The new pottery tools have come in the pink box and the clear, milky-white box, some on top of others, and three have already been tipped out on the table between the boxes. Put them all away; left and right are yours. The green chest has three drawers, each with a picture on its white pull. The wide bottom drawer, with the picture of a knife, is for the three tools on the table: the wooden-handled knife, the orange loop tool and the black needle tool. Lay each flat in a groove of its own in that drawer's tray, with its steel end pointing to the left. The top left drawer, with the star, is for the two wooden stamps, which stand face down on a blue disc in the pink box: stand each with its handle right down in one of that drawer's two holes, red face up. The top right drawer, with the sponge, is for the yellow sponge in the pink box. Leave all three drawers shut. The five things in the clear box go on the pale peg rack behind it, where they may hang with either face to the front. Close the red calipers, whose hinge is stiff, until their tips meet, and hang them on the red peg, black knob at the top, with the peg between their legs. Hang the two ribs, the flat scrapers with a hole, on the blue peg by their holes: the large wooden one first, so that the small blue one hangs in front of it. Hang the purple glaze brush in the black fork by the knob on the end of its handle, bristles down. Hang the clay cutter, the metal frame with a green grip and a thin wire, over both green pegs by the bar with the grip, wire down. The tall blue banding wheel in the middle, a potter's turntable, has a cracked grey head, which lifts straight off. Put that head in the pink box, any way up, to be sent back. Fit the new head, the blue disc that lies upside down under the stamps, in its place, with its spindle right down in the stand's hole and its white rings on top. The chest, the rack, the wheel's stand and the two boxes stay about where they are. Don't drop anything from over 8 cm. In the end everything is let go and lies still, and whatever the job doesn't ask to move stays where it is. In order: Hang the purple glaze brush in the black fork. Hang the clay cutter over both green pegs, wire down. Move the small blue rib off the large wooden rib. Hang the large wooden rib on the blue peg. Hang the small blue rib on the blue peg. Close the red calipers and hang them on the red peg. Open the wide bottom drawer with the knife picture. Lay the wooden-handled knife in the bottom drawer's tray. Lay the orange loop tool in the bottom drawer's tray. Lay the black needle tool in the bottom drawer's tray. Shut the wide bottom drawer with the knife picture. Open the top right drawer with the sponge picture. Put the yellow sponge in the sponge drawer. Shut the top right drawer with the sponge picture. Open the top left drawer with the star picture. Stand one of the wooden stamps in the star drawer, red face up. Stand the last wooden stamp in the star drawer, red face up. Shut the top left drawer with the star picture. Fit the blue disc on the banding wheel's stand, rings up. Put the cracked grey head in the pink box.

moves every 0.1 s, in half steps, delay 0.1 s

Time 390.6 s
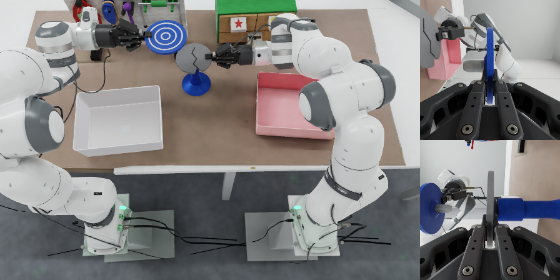C568 R495735429400500492500600500010e581659343 L453696421600500499500400500010e394646314

hold
R502490498
R503480496
R503468494
R503456494
R503446492
R503434492
R501422492
R501412490
R501398490
R503390492
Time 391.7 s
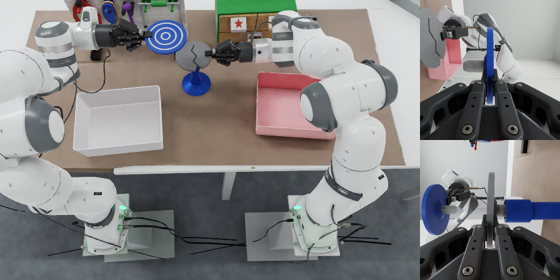C568 R494730430400499492499600499010e582658342 L453696421600500499500400500010e394646314

R510390487
R517394480501500494490
R544424457500500488490
R566452442500500482490
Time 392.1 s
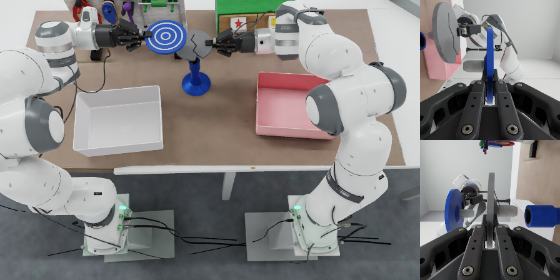C568 R496719433400499494500600500010e585655338 L453696421600500499500400500010e394646314

R582470432500500482490
R591480423498502482490
R596484418498502482490
R596486414498502482490
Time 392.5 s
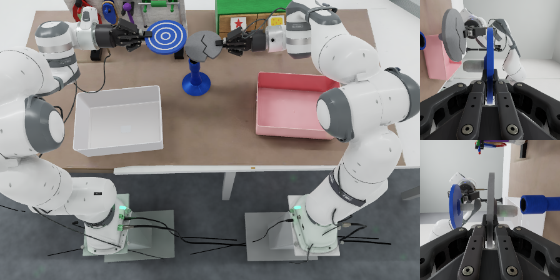C568 R506718430400508496508600500010e589651331 L453696421600500499500400500010e394646314

R573480423500500486490
R573480423500502486490 L517508506
R575484421500502484490 L535518513
R585488418499502480490 L550526521
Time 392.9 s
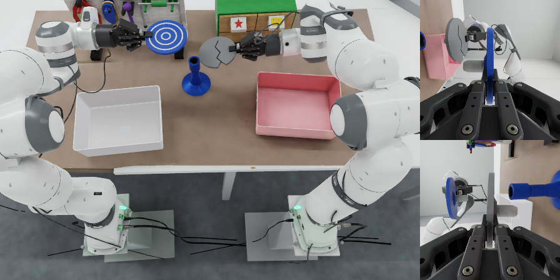C568 R518720425401516498516599499010e594648324 L454696421600500499500400501010e394646314

R570482427500500486490 L544524518
R572480425500500486490 L546528520
R575484423500502484490 L548530520
R583490420500502482490 L553532523504500503490
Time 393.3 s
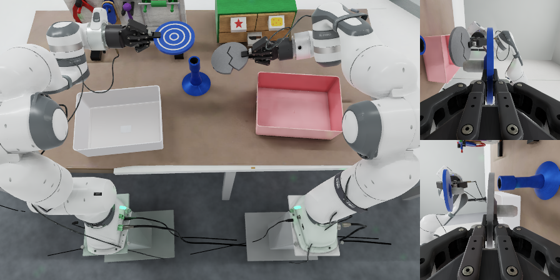C568 R528721420403524499524597498010e599645317 L461700423600500498500400502010e395647317

R566486428502502486490 L544526518
R570484425502502486490 L542526518
R573486423500502484490 L540528517506498503490
R581490418500502482490 L542532520506498503490
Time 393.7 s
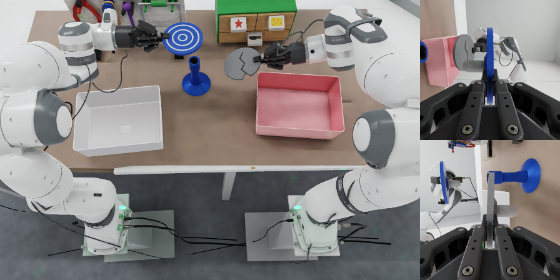C568 R539723415405531501531595498010e603644310 L467704426600500498501400502010e397648321

R564486428502502486490 L534528515
R566486426502502486490 L527530512
R571490423502502484490 L521534509
R579494420501502480490 L519538511
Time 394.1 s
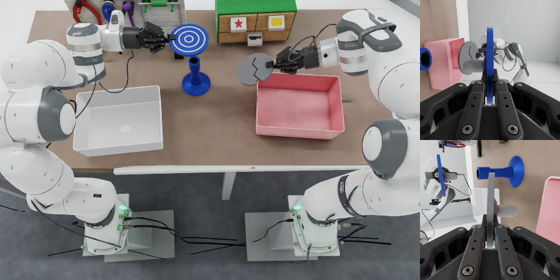C568 R550724410407538503538593497010e606643303 L471708428600501498501400502010e398649324

R562490429502502484490 L517532508
R564490428502502484490 L513534506
R566496426502502484490 L512538504
R575502423502502482490 L510542503
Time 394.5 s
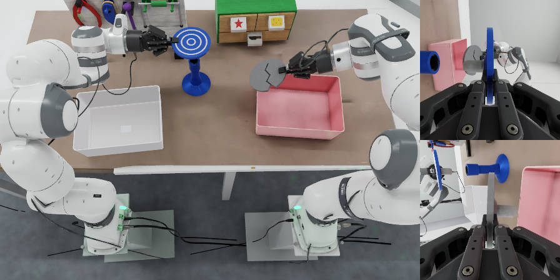C568 R561726405411545504545589496010e608643296 L473713429600501498501400502010e398650327

R576516425502504482490 L508552503
R572528425502504482490 L508560501
R549524434502502486490 L506550501
R530540441504500488490 L506534499
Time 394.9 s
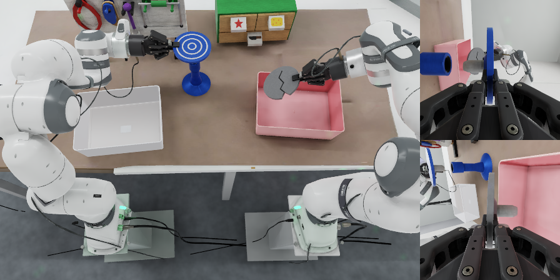C568 R574730400415552506552585494010e609644291 L473719429600501498501400502010e398652330

R519556450505498491490 L506516497
R510552455507496493490 L506504497
R505566458507494495490 L506500497
R501572464504494497490 L506500497
